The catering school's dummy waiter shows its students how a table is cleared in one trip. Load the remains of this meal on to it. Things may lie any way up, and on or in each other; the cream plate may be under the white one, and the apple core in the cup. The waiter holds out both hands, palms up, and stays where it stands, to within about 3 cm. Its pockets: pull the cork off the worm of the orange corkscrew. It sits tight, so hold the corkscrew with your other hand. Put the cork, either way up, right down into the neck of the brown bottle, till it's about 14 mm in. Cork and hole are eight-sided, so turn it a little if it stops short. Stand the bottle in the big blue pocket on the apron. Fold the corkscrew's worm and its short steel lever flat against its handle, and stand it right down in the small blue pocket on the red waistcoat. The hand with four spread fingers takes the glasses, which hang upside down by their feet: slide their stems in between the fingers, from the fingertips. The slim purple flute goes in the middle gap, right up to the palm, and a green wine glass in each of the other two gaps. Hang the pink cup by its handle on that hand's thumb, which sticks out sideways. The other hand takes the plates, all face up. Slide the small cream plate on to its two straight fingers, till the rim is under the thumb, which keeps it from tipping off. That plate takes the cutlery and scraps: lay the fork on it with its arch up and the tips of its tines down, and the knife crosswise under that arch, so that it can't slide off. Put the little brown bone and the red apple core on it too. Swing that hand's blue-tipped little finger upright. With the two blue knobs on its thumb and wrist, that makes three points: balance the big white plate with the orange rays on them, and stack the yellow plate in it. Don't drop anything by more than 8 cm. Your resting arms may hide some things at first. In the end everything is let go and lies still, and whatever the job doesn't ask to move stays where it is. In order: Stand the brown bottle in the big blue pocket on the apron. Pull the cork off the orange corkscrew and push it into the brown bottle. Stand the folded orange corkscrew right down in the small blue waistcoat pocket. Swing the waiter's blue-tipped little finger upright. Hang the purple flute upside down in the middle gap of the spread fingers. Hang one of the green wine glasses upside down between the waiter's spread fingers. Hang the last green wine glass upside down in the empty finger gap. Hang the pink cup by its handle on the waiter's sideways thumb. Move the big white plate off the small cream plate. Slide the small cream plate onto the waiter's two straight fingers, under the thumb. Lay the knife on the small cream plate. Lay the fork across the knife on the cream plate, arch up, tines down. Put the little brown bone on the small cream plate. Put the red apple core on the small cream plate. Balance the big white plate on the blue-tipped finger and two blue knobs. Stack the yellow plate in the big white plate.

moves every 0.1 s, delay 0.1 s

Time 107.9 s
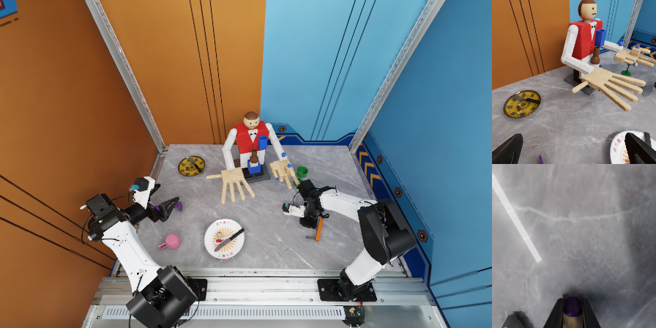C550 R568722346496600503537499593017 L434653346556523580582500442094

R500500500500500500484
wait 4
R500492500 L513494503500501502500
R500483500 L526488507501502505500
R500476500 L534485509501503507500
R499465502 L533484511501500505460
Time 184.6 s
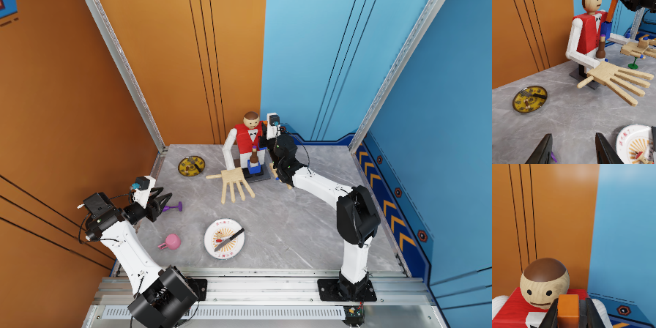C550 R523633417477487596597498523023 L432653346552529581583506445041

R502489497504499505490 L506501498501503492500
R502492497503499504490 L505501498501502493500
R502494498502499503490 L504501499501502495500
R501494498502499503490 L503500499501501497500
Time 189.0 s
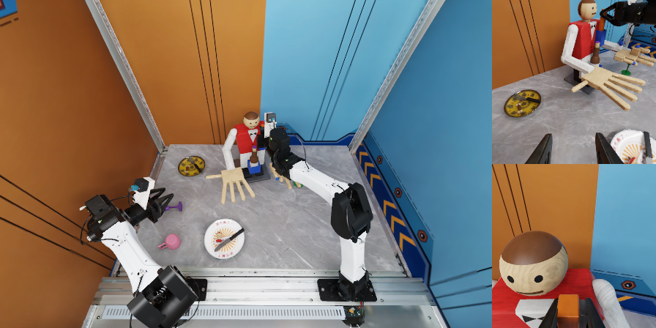C550 R522644422478508597598503522023 L434653345556524580582501443041

R496514502497499499490
R497515502
R497517502
R497518502
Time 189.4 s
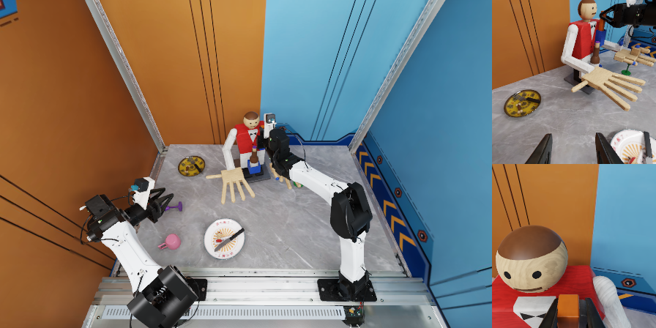C550 R522646423478509597598502522023 L434653345556524580582501443041

R497518502
R497517501
R498516501
R498512501
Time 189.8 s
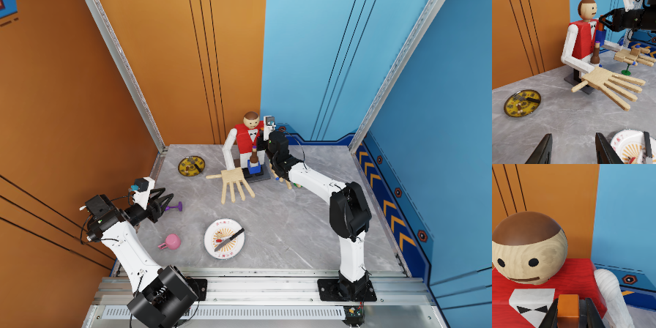C550 R522649423478510597598502522023 L434653345556524580582501443041

R498510502
R498509502
R497509501
R497509501
R498509501
R498509502
R498508502
R497508501
R497508501
R498508501
R498508502
R498508502
R497508501
R498508501
R498508501
R498508502
R498508501
R497508501
R497508501
R498508502
R498508502
R498508502
R497508501
R497508501
R498504501499499500490
R499500501500500500490
R499500501500500500514
R499500501500500500511
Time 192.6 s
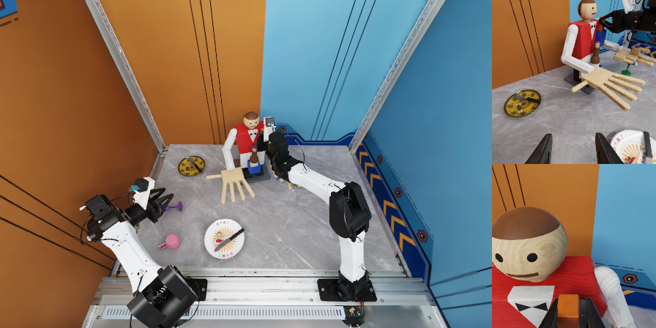C550 R522650423478510597598502522023 L434653345556524580582501443041

R499500501500500500509
R499502501
R499503501
R499503501
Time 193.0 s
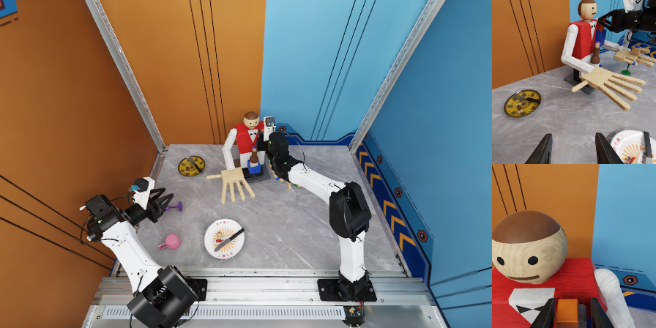C550 R522649423478508597598503522033 L434653345556524580582501443041

R501502491
R503502482
R505502483
R506492479
R506481479
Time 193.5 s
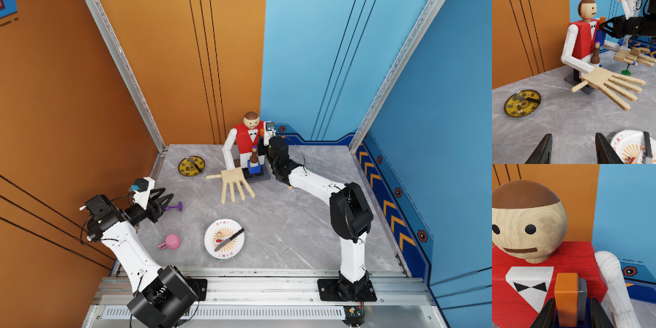C550 R522654420478512597597501522033 L434653345556524580582501443041

R507480478502501502500
R506481481502501502500
R506485484
R506490485
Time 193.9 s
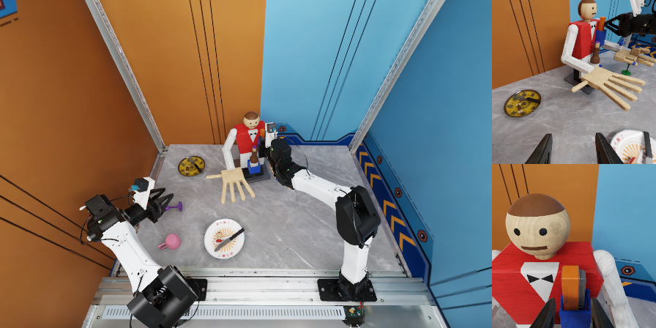C550 R523651415477510597597502523033 L434653345556524580582501443041

R506492486
R505491486
R505489486
R504488489
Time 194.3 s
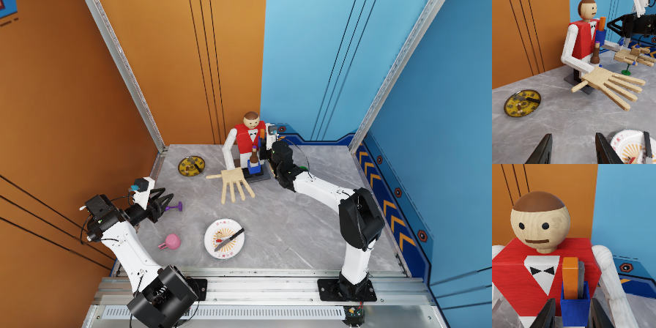C550 R524652412477511597597502523033 L434653345556524580582501443041

R504489492
R504490494
R504491494
R504491494
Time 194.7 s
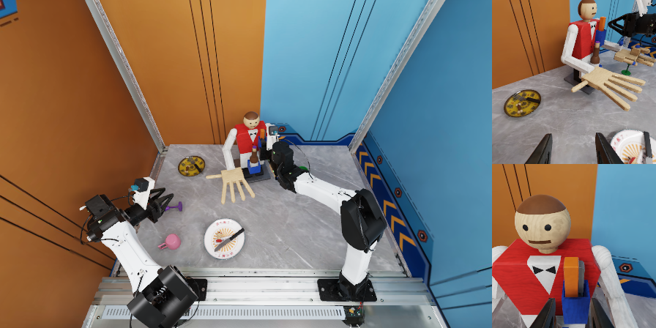C550 R524651411477511597597502523033 L434653345556524580582501443041

R504492494
R504492494
R504492494
R503491494
R503491494
R503491495
R502495496
R502496497
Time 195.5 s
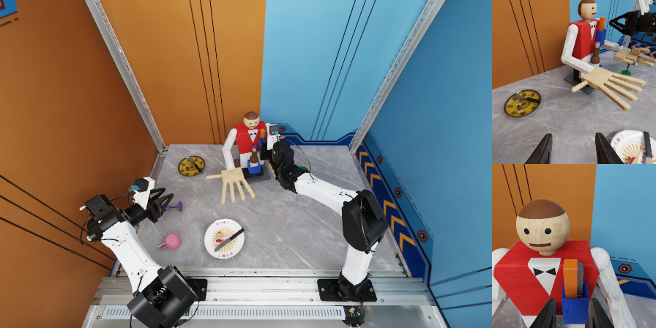C550 R524649411478510597597502522033 L434653345556524580582501443041

R502497497
R502497497
R502497497
R502497497
R502497497
R502497497
R501498497
hold
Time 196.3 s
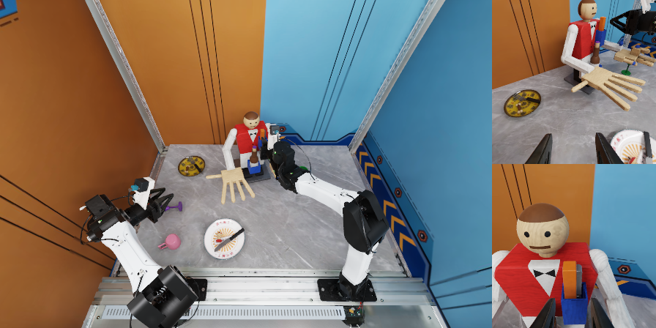C550 R525648410478509597598503522033 L434653345556524580582501443041

R500503499
R500505500
R500505500
R500505500
R500505500
R500504500
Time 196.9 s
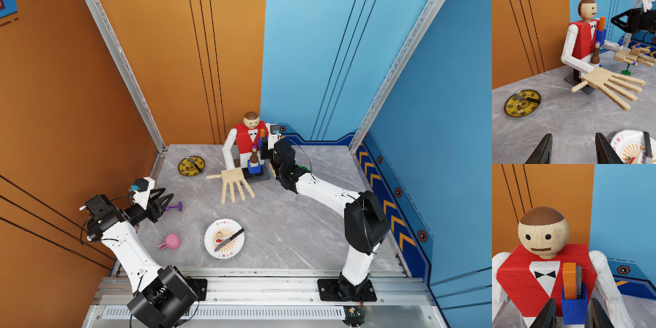C550 R525647410478509597598503522033 L434653345556524580582501443041

R500503500
R500503500
R500503501
R501505486499501501500
R503507471498503503500
R503506462498504504500
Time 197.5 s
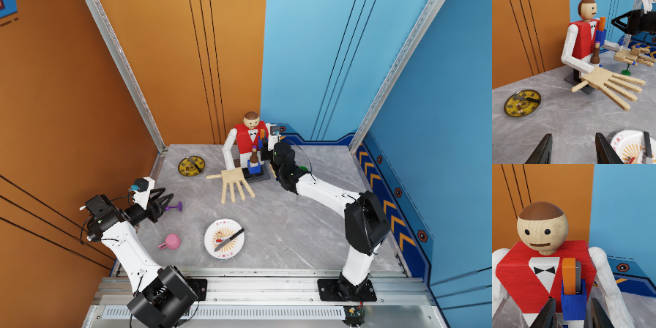C550 R525650407479511597598503521033 L434653345556524580582501443041

R504500460500504506475
R506500461501505506475
R509504464500506506488
R507509465499506505500
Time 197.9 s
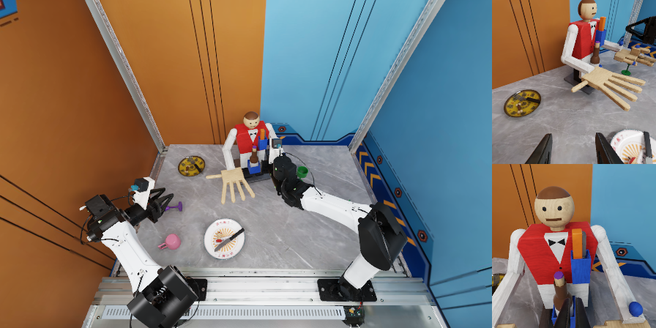C550 R525652393480513597598506519006 L434653345556524580582501443041

R506513466499506505500
R505515467499505504500
R505519469498505503500
R504522470498505502500
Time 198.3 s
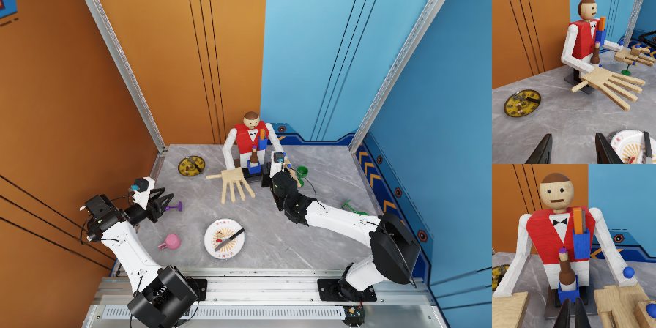C550 R526657380482514597598509517006 L434653345556524580582501443041

R504523472498506502500
R506529476498506501500
R508533480498507500500
R510533483499507499500
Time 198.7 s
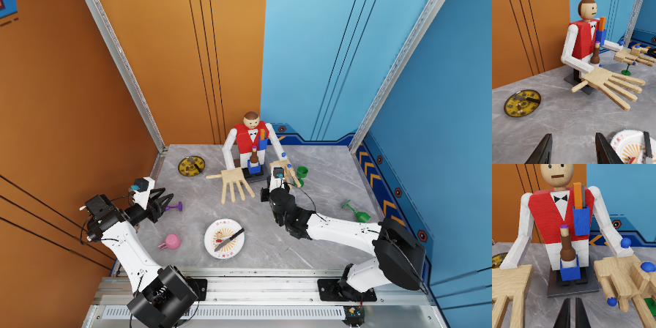C550 R526666369485518597599509514006 L434653345556524580582501443041

R512534488500508499500
R514537493500509498500
R516539497500509498500
R518542504499509496500
